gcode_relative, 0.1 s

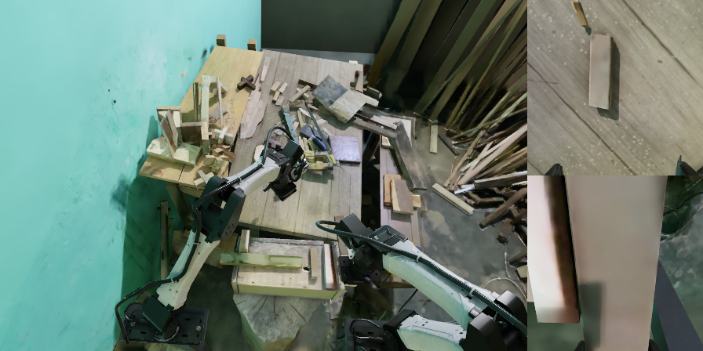R 144 -191 205, -1 3 -100, 8 -100 -3, 30. L 470 9 129, 26 -10 -96, -75 -65 -13, 62. Camera -125 42 1076, 56 3 -83, 7 -100 1

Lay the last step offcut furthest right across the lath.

T1 G91 G1 X-2.2 Y0.4 Z-6.7 A0.0 B-0.2 C0.1 S14.0
T2 G91 G1 X0.8 Y-0.1 Z-1.6 A0.1 B-0.1 C-0.5 S63.2
